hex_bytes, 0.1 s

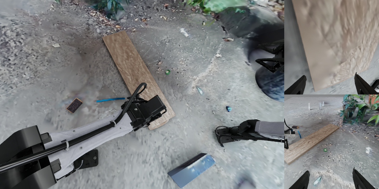R 491 335 309, -87 29 41, 42 -2 91, 70. L 82 583 101, 35 92 16, 82 -38 43, 79. Camera 632, 7 93 35, 100 -8 0

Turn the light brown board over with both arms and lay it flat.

7A679989B8657F17CD2EF7F67E38007D5801800341
